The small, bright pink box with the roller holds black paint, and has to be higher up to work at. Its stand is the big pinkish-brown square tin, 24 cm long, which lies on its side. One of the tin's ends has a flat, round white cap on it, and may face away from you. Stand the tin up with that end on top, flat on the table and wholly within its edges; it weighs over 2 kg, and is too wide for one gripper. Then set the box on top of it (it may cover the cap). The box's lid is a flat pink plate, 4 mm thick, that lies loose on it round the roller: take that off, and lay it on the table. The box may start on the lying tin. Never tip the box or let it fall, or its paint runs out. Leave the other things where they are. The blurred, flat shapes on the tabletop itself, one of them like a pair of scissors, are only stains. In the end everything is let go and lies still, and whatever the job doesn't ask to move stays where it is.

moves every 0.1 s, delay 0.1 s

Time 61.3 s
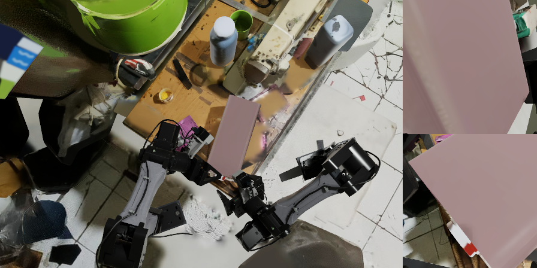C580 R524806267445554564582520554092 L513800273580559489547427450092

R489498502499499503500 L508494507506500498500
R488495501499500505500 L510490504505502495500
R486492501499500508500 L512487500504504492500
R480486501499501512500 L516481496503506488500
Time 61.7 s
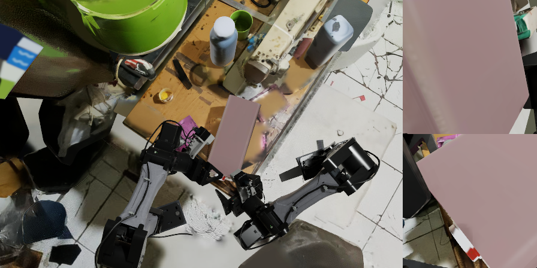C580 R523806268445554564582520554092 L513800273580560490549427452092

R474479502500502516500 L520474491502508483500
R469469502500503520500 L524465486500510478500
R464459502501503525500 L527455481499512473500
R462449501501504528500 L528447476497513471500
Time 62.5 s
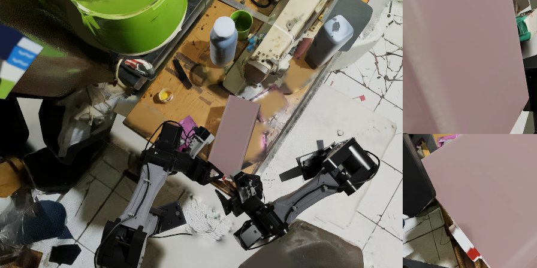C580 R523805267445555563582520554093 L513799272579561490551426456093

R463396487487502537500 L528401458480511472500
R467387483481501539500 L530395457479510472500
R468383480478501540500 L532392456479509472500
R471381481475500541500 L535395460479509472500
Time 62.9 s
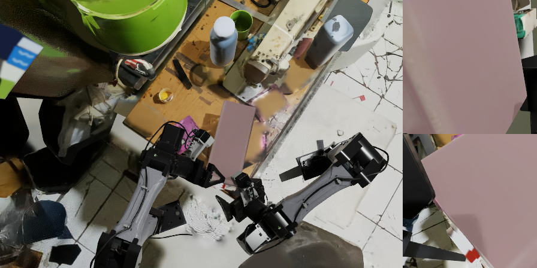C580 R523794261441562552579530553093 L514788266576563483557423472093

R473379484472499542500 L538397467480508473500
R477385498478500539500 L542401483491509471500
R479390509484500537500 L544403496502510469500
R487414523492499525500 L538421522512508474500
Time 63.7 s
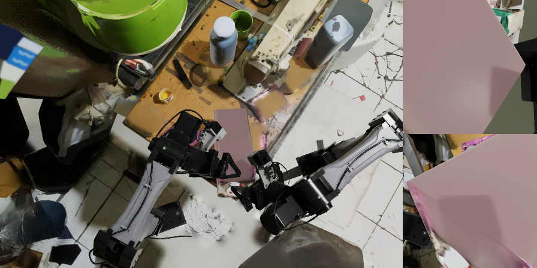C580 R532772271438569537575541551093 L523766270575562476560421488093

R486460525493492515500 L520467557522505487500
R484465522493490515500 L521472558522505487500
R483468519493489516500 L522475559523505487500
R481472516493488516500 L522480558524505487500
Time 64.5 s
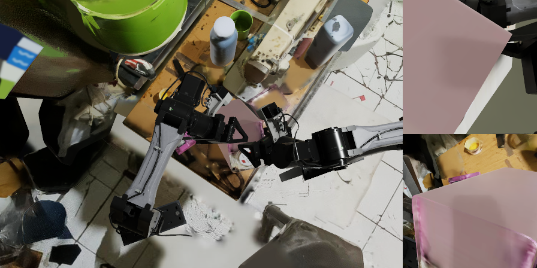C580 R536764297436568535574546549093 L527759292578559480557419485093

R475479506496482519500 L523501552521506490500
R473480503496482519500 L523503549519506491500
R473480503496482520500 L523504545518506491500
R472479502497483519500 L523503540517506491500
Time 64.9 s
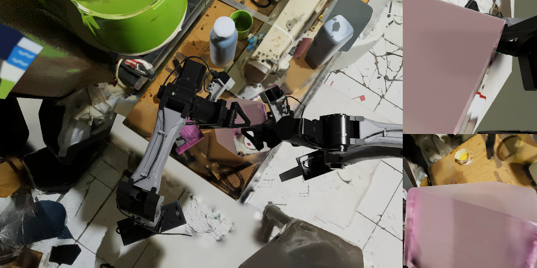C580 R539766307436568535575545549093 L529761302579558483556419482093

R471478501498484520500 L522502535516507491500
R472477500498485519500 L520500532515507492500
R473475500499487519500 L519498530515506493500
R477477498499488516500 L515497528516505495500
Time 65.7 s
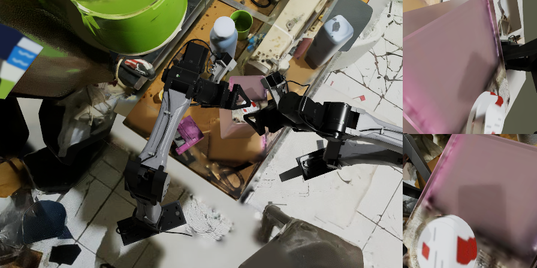C580 R541769315437571533575545548093 L530766315578562490558423473093

R519490491501496503500 L483493510508503499500
R519478488501496506500 L479483514510503498500
R516470488502495508500 L479473518513502497500
R506472491502496509500 L486476515512502497500
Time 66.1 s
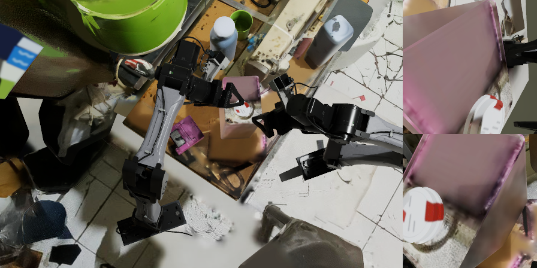C580 R548768312440573532577542548093 L525763318578562492558424469093

R498474494502496510500 L489489509508501499500
R494479496502496510500 L495498506504502500500
R492481497502496510500 L498500506504502500500
R491480498502496510500 L498499507504502500500
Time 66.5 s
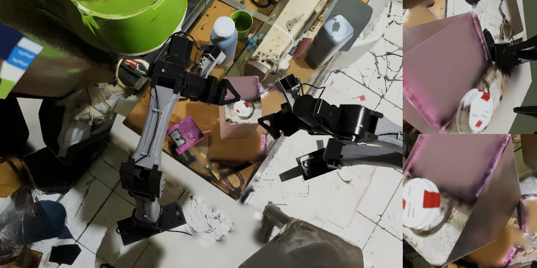C580 R550767312440573532577542548093 L522761318578562494557425468093

R491479498502496510500 L498499508505501500500
R490479498502496511500 L498498508505501500500
R489479497502496511500 L498498508505501500500
R489479497502496511500 L498498508505501500500
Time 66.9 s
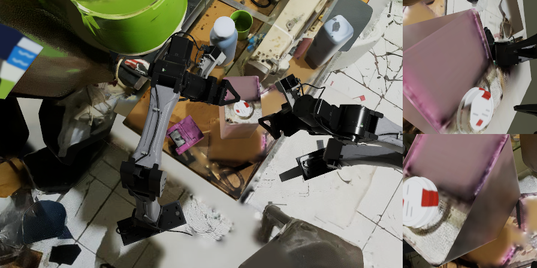C580 R550767312441574532577542548093 L522761318578562493557425468093

R489479497502496511500 L498498508505501499500
R489478498502496511500 L498498509506501499500
R489479498502496511500 L498498509506501499500
R489479498502496511500 L498498509506501500500
R489479497502496511500 L498498509505500500500
R489479497502496511500 L498498509505500500500
R489479498502496511500 L498498509505500500500
R490479498502496511500 L498498509505500500500
R489479498502496511500 L498498509505500500500
R489479497502496511500 L498498509505500500500
R489479497502496511500 L498499508505500500500
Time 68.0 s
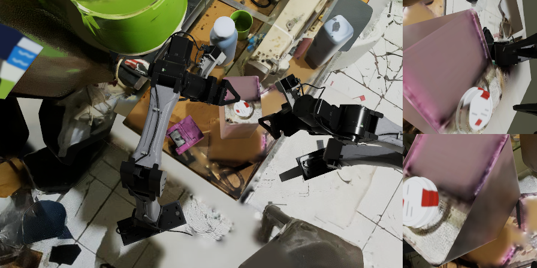C580 R550767312441574532577542548093 L522760319578562494557425467093

R489479497502496511500 L499501506504501500500
R489479498502496511500 L499502504
R490479498502496511500 L500502503
R489479498502496511500 L500501503
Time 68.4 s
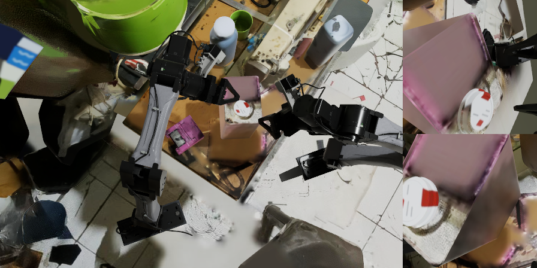C580 R550767312441574532577542548093 L522760319578562494556425465093

R489479497502496511500 L500500503
R489479497502496511500 L500500503
R492477497502496511500 L494499500501500501500
R495475496502496511500 L489498497501500502500
R497473495502496511500 L484497498506499503500
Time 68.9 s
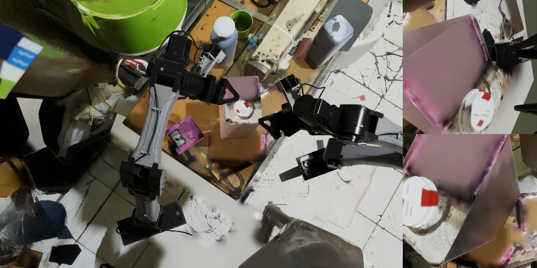C580 R551767311441574532578541548093 L521760320579562495556426464093

R498472494502495511500 L481496498510500504500
R500471495502495511500 L478498491515500507500
R502471496501494510500 L475500483519500509500
R503471499501493510500 L472503475524500512500
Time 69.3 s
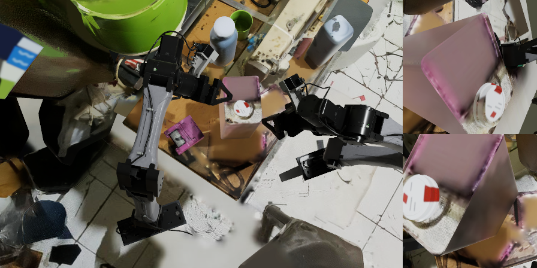C580 R553764311441574532578542547093 L515762318576565499559430461093

R503471500501492510500 L470505474529500514500
R502473501502490509500 L463515474533501517500
R501474502502489509500 L458524476536501520500
R501474506502489509500 L452535481539502523500
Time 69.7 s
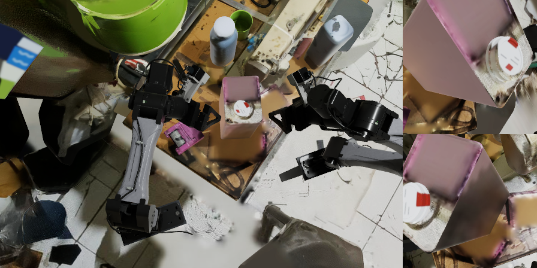C580 R558761315442575533579542545093 L505767305568572514566448445093

R501475509503489509500 L450542485541504525500
R501475513504489509500 L451550494540506527500
R499478515505488508500 L454555501539508528500
R498481517505489507500 L462559509535510528500
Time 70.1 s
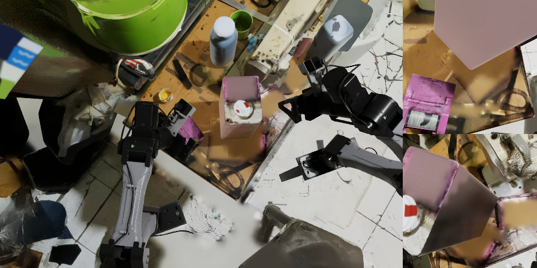C580 R564758322443575534580542542093 L491785296553578533570482431093

R497482518506489507500 L468561514532512527500
R497481517507490508500 L479556516525512523500
R496480517508490508500 L486551516519511519500
R495480515508491508500 L494535515515507513500
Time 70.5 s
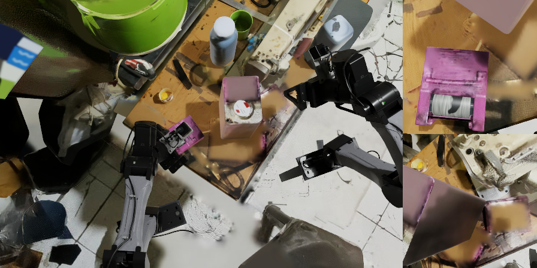C580 R569759330446577532582541541093 L484809295541582540560508420093

R494480514508492508500 L499528513510504509500
R493481511509493508500 L502514510508502506500
R492482509509493508500 L501506508506500503500
R490480505510493509500 L499502507505499502500
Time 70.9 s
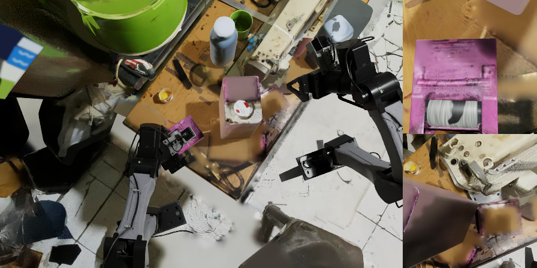C580 R570759333447578532583540540093 L485814296540582541556513418093

R489480503509493509500 L498502504504499502500
R488480502509493509500 L498503503503499503500
R488480502508493509500 L498503503503499503500
R488481502508494509500 L498503502503499502500
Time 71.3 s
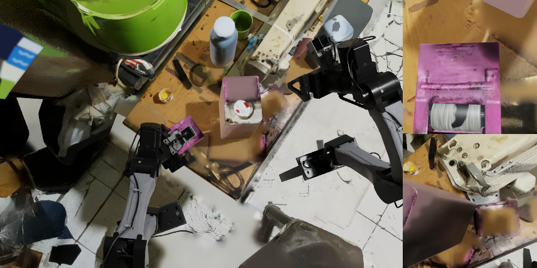C580 R570759334447578532582539541093 L485814297540582541556513419093

R488481502508494509500 L497503503503498502500
R488481503508494509500 L497502503503498502500
R488481503508494509500 L497502503503498502500
R488481503508494509500 L498503502503499502500
R488481503508494509500 L497503502503499502500
R488481503508494509500 L497502503503498503500
R488481503508494509500 L498502503503498502500
R490482504508496508500 L497502503503498502500
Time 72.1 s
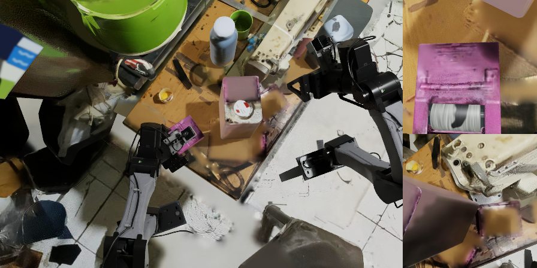C580 R569758333444577531580541543093 L485814297540582541556513418093

R492486503507497506500 L497502503503498502500
R494488503506498505500 L498503503503498502500
R495490503505498504500 L498502503503498502500
R495491503505498504500 L497503503503498502500
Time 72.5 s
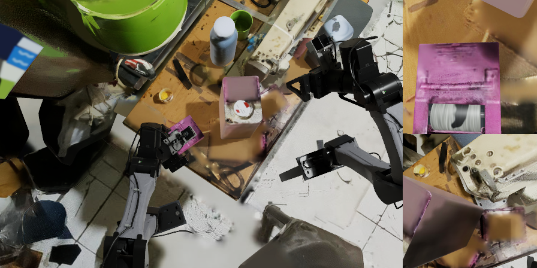C580 R568757333442575532579542545093 L485814297540581541556514418093

R495491503505498504500 L497503502503498502500
R496491503504499504500 L497503502503498502500
R496491503504499503500 L497503502503498502500
R496491503504499503500 L497503502503498502500
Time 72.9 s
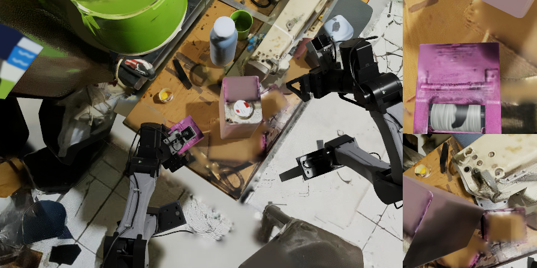C580 R568757333442574532579542546093 L485814297540581542556514418093

R496492503504499503500 L498503502503498502500
R496493503504499503500 L498502502503499502500
R496493503504499503500 L498499503503499502500
R496493503504499503500 L499498503503499501500
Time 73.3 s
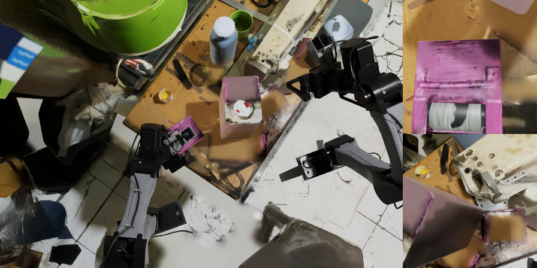C580 R568756333441574533578542546093 L484815297539582542556515419093

R496493503504499503500 L499498502
R496493503504499503500 L499498502
R496494502503499503500 L499499501
R497496501502499502500
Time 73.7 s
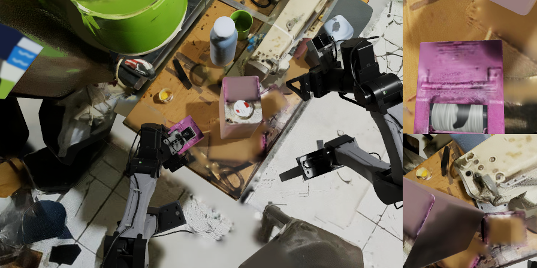C580 R568755334440573534578542547093 L484815297539581543557515419093

R498498500
hold
hold
L499498501
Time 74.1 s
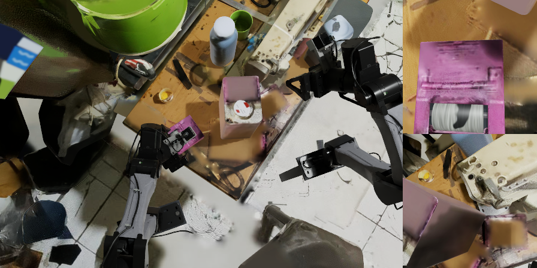C580 R568755334440572534577542547093 L484815297539581543557516419093

L500498501
hold
hold
hold
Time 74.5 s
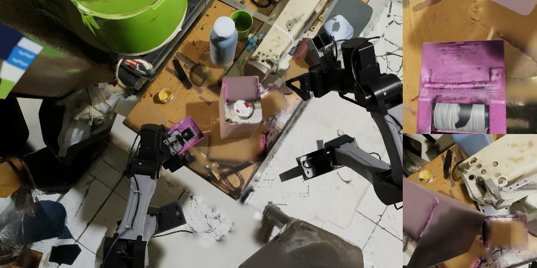C580 R567755334439572534577542548093 L484814297538581544556517419093

hold
L502501502501500501500
L503502504502501502500
L505504506503501503500
L504505507504501503500
L503506507503501503500
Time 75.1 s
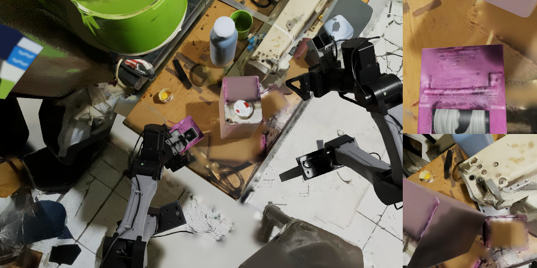C580 R567755334439572534577542548093 L486815298538580546554522419093

L503508506503500503500
L503509506503499503500
L504510505504499503500
L502508506503498503500
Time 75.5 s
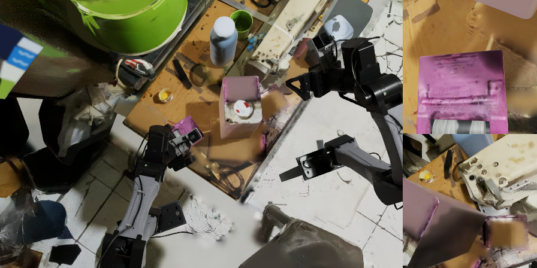C580 R567755334439572534577542548093 L487817299536579549552526419093

L502508507503498502500
L502508508502498502500
L502509508502498501500
L502508507
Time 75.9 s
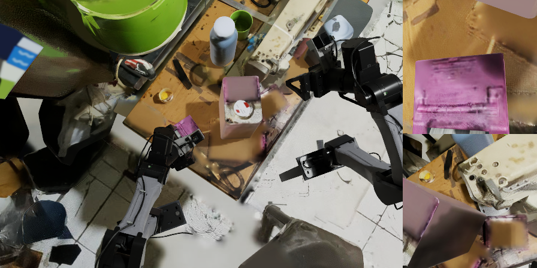C580 R567755334439572534577542548093 L488819300535579551551530419093

L501507508
L500507509
L498506510
L496504510
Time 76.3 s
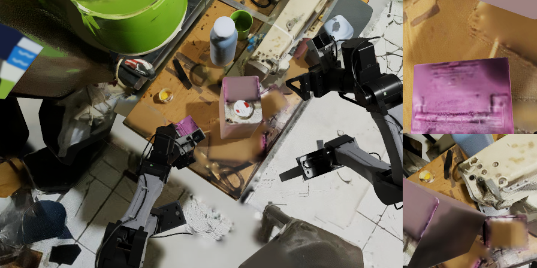C580 R567755334439572534577542548093 L489821302534578552552531420093

L496502510
L495500511499499499500
L495499512497500498500
L497499512494500495500
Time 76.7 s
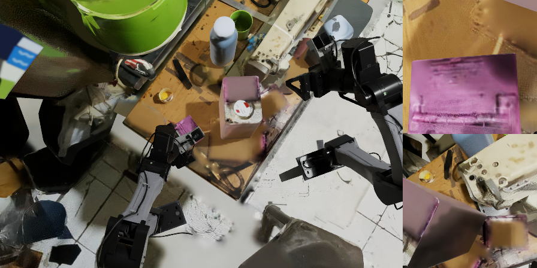C580 R567755334439572534577542548093 L487823303532580551554529421093

L500497512492502493500
L504500507490503491500
L505502505489503491500
L506504504490503491500
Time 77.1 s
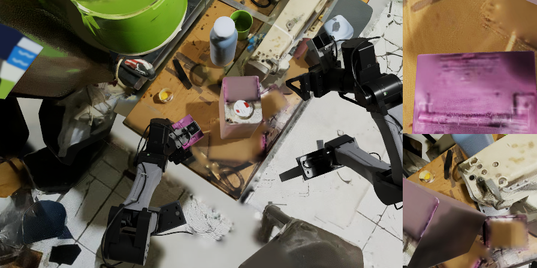C580 R567755334439572534577542548093 L486824305537582545556519419093

L507504503491503492500
L507505502491503492500
L507503502493503493500
L507504501493503494500
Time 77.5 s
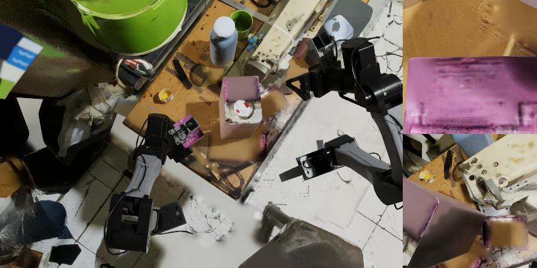C580 R567755334439572534577542548093 L487826306541582539557510418093

L508504500493503494500
L508505501493502494500
L507503501494502495500
L506501501496502496495
